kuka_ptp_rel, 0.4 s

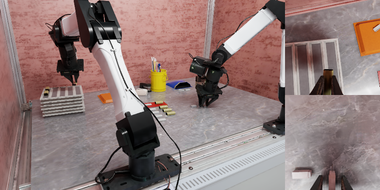R joints 33 98 51 -30 13 48, 293 -162 15, 33 -9 -94, -27 -96 0, 31. L joints 13 125 113 -49 14 23, 534 369 135, 49 -14 -86, -26 -97 1, 15. Camera -370 485 360, 85 -42 -32, -44 -90 0

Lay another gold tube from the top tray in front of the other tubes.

L: PTP_REL {A1 -1.82, A2 -5.63, A3 -12.14, A4 4.94, A5 2.68, A6 4.67}
L: GRIP(9.0)
